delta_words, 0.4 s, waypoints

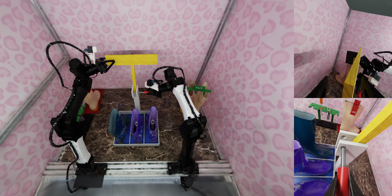R -6 574 516, -85 50 15, 1 -26 96, 21. L -213 377 593, 90 -20 39, 33 -28 -90, 55. Camera 889, -2 78 63, 100 2 0

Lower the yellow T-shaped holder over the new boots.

R right 0 tipaway 0 close 21 L down 1 near 20 tipaway 7 ccw 2 tipleft 4 close 10
